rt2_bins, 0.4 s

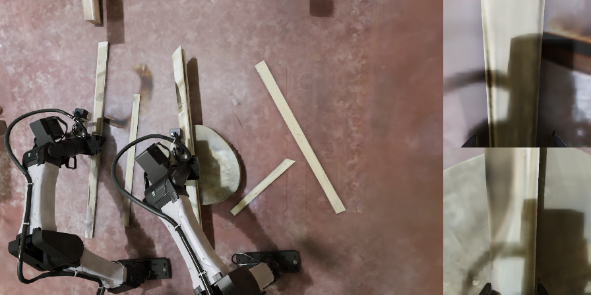R 368 -20 95, 21 0 -98, -3 -100 -1, 30. L 476 322 16, 18 -5 -98, -24 -97 0, 52. Camera 422 -251 903, -3 15 -99, -13 -98 -14

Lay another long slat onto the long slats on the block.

0 127 128 128 128 128 128 214 128 128 128 128 128 128 113
